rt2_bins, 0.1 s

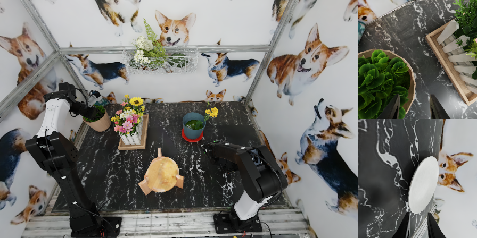R 226 -370 54, 0 -80 -60, 0 -60 80, 23. L 512 396 169, 45 -25 -86, -50 -87 -1, 40. Camera -60 -50 794, 64 -1 -77, -2 -100 0

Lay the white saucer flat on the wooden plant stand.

0 128 128 128 128 128 128 190 128 128 128 128 128 128 144
